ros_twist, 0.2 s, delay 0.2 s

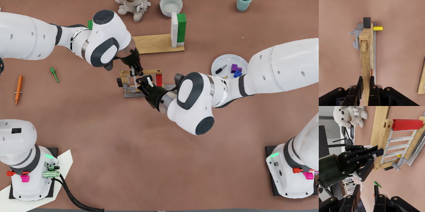R 233 76 258, 68 56 -48, -45 -20 -87, 28. L 343 84 169, 1 -26 -97, 100 4 -1, 14. Camera -298 -1 1232, 41 1 -91, -1 -100 -1

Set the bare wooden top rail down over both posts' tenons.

right_twist: {linear: {x: 0.000, y: 0.000, z: 0.000}, angular: {x: 0.00, y: 0.00, z: 0.00}}
right_gripper: {position: 0.028}
left_twist: {linear: {x: -0.003, y: 0.000, z: -0.019}, angular: {x: 0.00, y: 0.00, z: 0.00}}
left_gripper: {position: 0.000}
